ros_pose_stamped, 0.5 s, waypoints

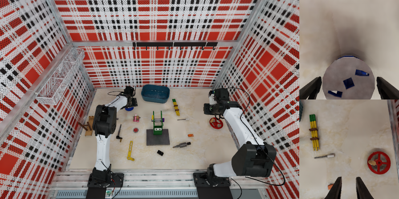R 363 -327 196, 53 -1 -85, -6 -100 -2, 22. L 526 220 46, 48 11 -87, 23 -97 0, 89. Camera -125 52 895, 64 0 -77, -1 -100 0
right_pose: {position: {x: 0.3634, y: -0.3268, z: 0.1960}, orientation: {x: -0.961, y: 0.031, z: -0.276, w: 0.001}}
right_gripper: {position: 0.0217}
left_pose: {position: {x: 0.5260, y: 0.2198, z: 0.0456}, orientation: {x: -0.961, y: -0.112, z: -0.251, w: 0.028}}
left_gripper: {position: 0.0894}

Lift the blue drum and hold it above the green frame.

right_pose: {position: {x: 0.3631, y: -0.3261, z: 0.1963}, orientation: {x: -0.961, y: 0.030, z: -0.275, w: 0.006}}
right_gripper: {position: 0.0209}
left_pose: {position: {x: 0.5308, y: 0.2200, z: 0.0453}, orientation: {x: -0.960, y: -0.103, z: -0.259, w: 0.023}}
left_gripper: {position: 0.0906}
